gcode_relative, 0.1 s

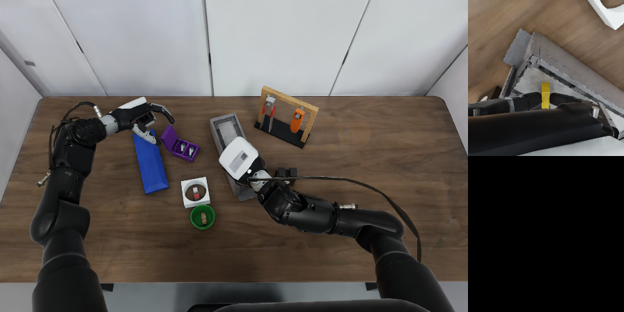R 438 -3 74, 21 -15 -96, 62 78 1, 8, tips -43 145 164, -41 166 162, -39 123 101, -55 122 97, -76 121 92. L 556 218 89, -32 -72 -62, 92 -40 -1, 68, tips 32 113 180, 30 198 176, 27 120 107, 46 120 106, 66 124 106. Camera 71 40 828, 47 -2 -88, -4 -100 0

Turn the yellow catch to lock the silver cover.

T1 G91 G1 X-1.0 Y0.0 Z-1.3 A0.1 B0.2 C-0.1 S28.9
T1 M100 (thumb) -1.5 -4.6 2.1
T1 M100 (index) -1.1 5.5 2.1
T2 G91 G1 X-0.3 Y-0.4 Z-7.9 A0.2 B0.1 C0.1 S65.4
